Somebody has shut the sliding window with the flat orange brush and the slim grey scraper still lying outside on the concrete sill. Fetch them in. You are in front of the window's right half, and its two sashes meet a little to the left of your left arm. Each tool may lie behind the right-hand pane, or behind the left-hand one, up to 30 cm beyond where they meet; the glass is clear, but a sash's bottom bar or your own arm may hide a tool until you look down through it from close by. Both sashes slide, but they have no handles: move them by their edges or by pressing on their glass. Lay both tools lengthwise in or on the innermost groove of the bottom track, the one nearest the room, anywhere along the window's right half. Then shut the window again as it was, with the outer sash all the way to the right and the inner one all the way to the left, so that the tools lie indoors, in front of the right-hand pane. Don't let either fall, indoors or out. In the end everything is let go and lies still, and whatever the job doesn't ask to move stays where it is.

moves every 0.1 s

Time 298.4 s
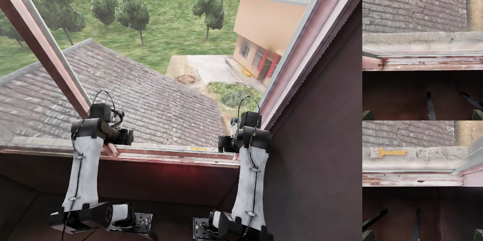C546 R548642337506587549600497494092 L422636353500584555600504494093

L491504502505499500500
L481508504509497500500
L465513506517495500491
L456514506524495500491
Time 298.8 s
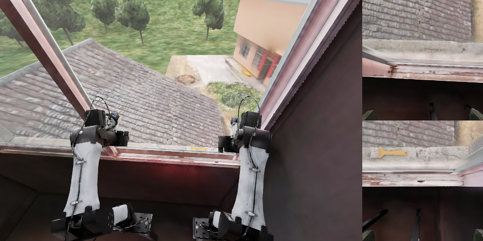C546 R548642337506587549600497494092 L412641356494576565600506502086

L452517504527496499488
L455520505527498499492
L459520506526499498493
L464520507525500498500
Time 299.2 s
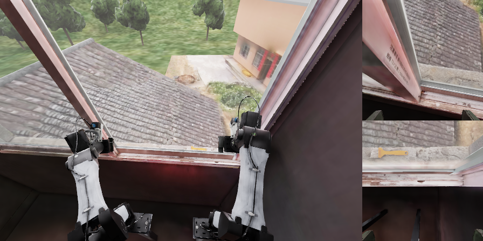C546 R548642337506587549600497494092 L391648358482551584598507516074

L468517506523501498500
L471515506522501497500
L477513505519501496500
L481516505515501494500
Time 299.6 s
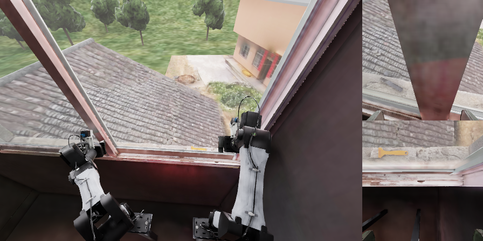C546 R548642337506587549600497494092 L378653360477528593597506522073

L488512503511502493500
L491508502508502494500
L497502501505502495500
L501500500503502496500
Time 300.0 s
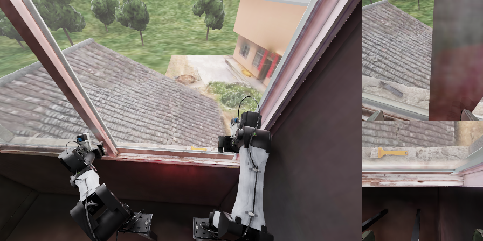C546 R548642337506587549600497494092 L374657361478522595597501523073

L502497500502502498500
L501497499
L501497499
L501497499
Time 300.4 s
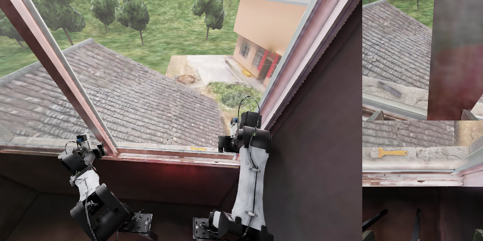C546 R548642337506587549600497494092 L374657361478522595598500522073

L501497500
L501498500
hold
hold
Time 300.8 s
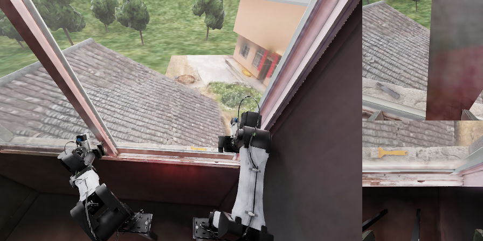C546 R548642337506587549600497494092 L375656361480521596598499521073

hold
hold
R499492500506500499500 L500500490503503500500
R498484500512500499500 L501500480505506500500
R496469499523500498500 L510500485510517500500
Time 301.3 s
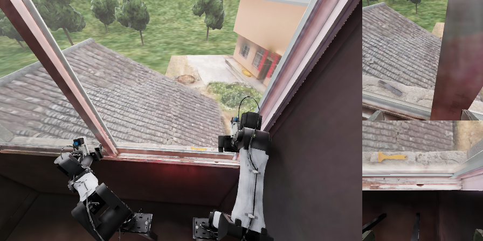C546 R549642338507585552600496493092 L373657358480519596598497521073

R492456496531499498500 L521494496516528501500
R489447493537499498500 L525497510512529500500
R489447493538499499500 L525506518506525495500
R488449494537499501500 L521502523503516496500
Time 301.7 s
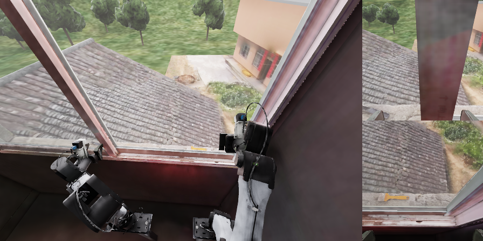C546 R548625340511556582599492492092 L376655359501503600600501499073

R488452495536499502500 L517499527501509497500
R489459495532498502500 L512495525500504498500
R491465494528499503500 L505491523
R493474495521499503500 L501489517502498502500
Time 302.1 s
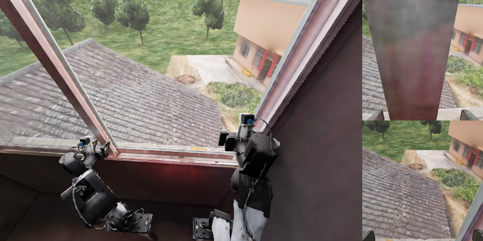C546 R545606341511512599599493490092 L383658366512503599599495488073

R494479496516499504500 L500488512502498503500
R497491498509499504500 L503490508501497502500
R497496498504499503500 L508491507501498502500
R497498498502499502500 L515491506501498502500
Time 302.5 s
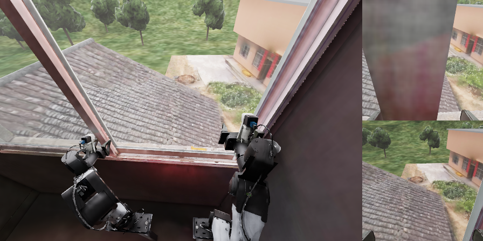C546 R545603342511504599599496489092 L384657367511503599599496489073

R497497498 L522492505
R497497498 L531492503
R497497497 L539493500501503501500
R497497498 L551493497502507501500
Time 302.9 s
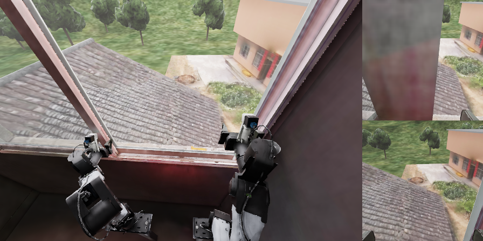C546 R545603341511503599599496489092 L385657368499504600600498501073

R498498499 L563493494502511500500
L573494494502514499500
L581494493502517499500
L587494493502518499500
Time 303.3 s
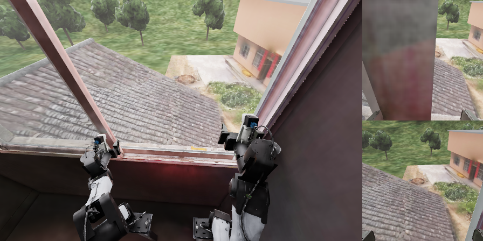C546 R544603341510502599599497490092 L397656365492504600600499508074

L591494492502519499500
L594494491502518499500
L595494491502518499500
L596494490502517499500
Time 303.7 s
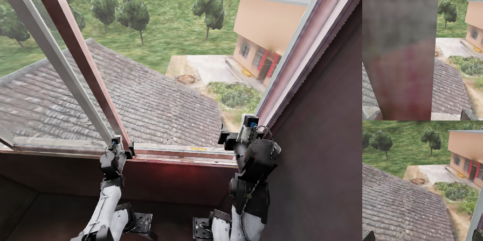C546 R544602341510502599599497490092 L416656364494505600600499506074

L597494490502517500500
L596494490502516500500
L596494490501516500500
L595492490502515499500
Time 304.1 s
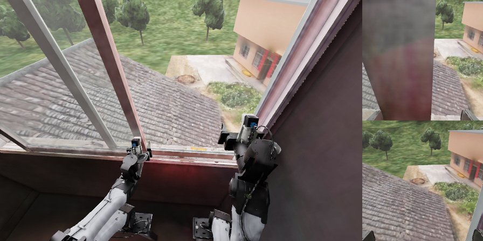C546 R544602341510502599599497490092 L442656362497503600600500503074

L594491491501514499500
L593490490501514499500
L592490489500515499500
L593490488500516499500
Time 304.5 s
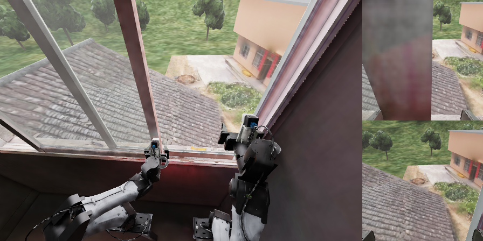C546 R544602341510502599599497490092 L464656360498503600600502502074

L594490487501518498500
L597490486501519498494
L601492485500521498494
L605491483499524498493
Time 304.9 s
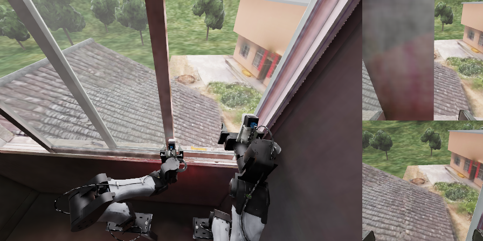C546 R544602341510502599599497490092 L482656359496502600600504504069

L608491481499528497495
L611491480499530497493
L613491479499532497495
L614491477499533497493
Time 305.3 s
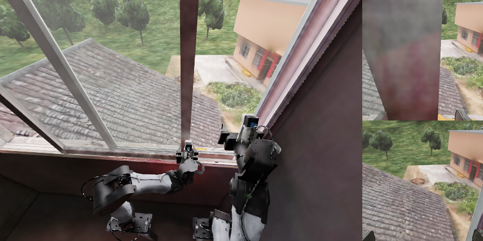C546 R544602341510502599599497490092 L503656357502501600600503498062

L615491476499534497494
L615491475499535498491
L615492474499536498493
L614492472499538498488
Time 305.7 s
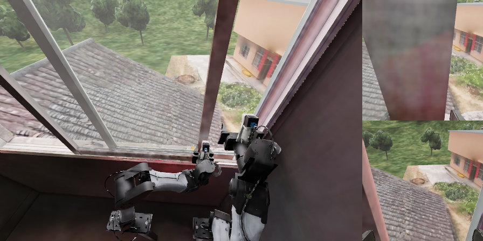C546 R544602341510502599599497490092 L524656356512501599599502488051

L613492471499540498491
L613492473499542499488
L612493477499542499492
L606493478500541500490
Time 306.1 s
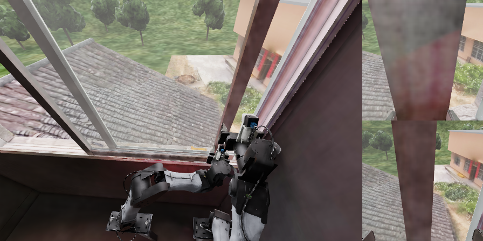C546 R544602341510502599599497490092 L546656354526502597597501474044

L603494477500542500490
L597494478500541500493
L588495480500537500500
L573495483500530500500
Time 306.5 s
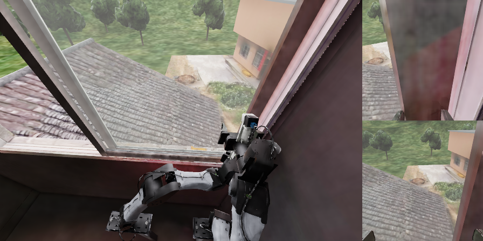C546 R544602341510502599599497490092 L568656352550503587587500450036

L558496486501523500500
L544497489501516500500
L533497491501512501500
L523497493501509501500
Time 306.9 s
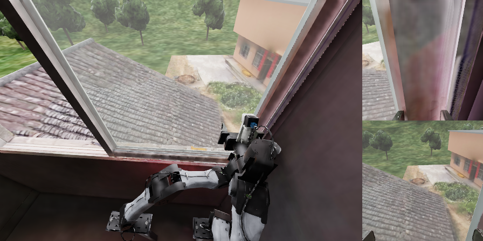C546 R544602341510502599599497490092 L578656351558504582582500442035

L521497493501509500500
L510497493501508499500
L499497492501507499500
L495498486501506500500
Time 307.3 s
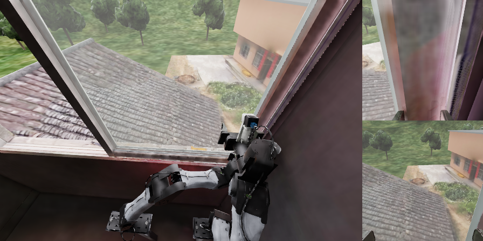C546 R544602341510502599599497490092 L577658351559504581581500441035

L492497481501505502500
L489485474502501499500
L486475470503499497500
L490473474503499497500
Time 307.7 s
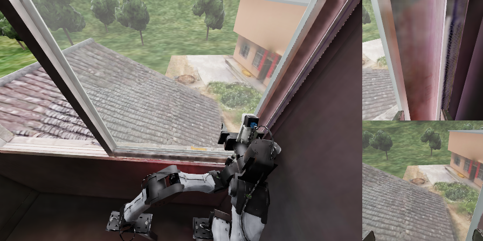C546 R544602341510502599599497490092 L575661345562506578578501438035

L493476484502498497500
L494480495502497498500
L493483499502497498500
L493483498502497498500
